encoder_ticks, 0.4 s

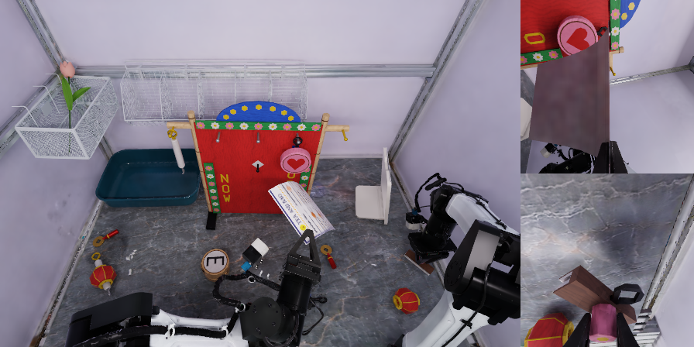R joints -27 108 79 -67 9 -29, 266 -478 65, -17 -7 -98, 2 -100 7, 19. L joints -80 102 55 73 -58 -62, 216 -98 316, 92 -33 22, -24 -3 97, 1. Camera -57 18 817, 66 -4 -75, -3 -100 2
1737,3281,2941,1285,2150,1714,19,1134,3204,2668,2877,1393,1345,1

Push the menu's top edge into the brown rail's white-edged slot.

1918,3220,2885,1240,2154,1686,6,1134,3204,2668,2877,1393,1345,0
